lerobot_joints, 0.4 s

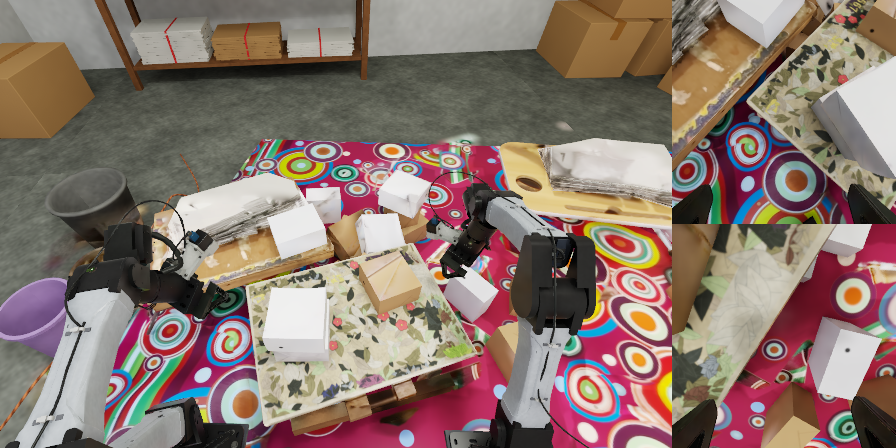R joints 0 119 96 -63 -8 -51, 417 -288 288, 8 14 -99, 78 -62 -3, 91. L joints 14 60 59 -63 27 37, 246 292 423, 50 -34 -80, -51 -86 5, 92. Camera -128 1 1026, 68 3 -73, 3 -100 -2
{"right_j1.pos": -0.3, "right_j2.pos": 119.2, "right_j3.pos": 96.3, "right_j4.pos": -62.7, "right_j5.pos": -8.0, "right_j6.pos": -51.5, "right_grip.pos": 99, "left_j1.pos": 13.8, "left_j2.pos": 60.3, "left_j3.pos": 59.4, "left_j4.pos": -62.7, "left_j5.pos": 26.7, "left_j6.pos": 36.9, "left_grip.pos": 99}

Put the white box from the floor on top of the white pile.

{"right_j1.pos": -4.7, "right_j2.pos": 129.7, "right_j3.pos": 104.6, "right_j4.pos": -63.6, "right_j5.pos": -4.1, "right_j6.pos": -51.0, "right_grip.pos": 100, "left_j1.pos": 13.1, "left_j2.pos": 58.3, "left_j3.pos": 57.8, "left_j4.pos": -60.7, "left_j5.pos": 17.6, "left_j6.pos": 25.4, "left_grip.pos": 100}
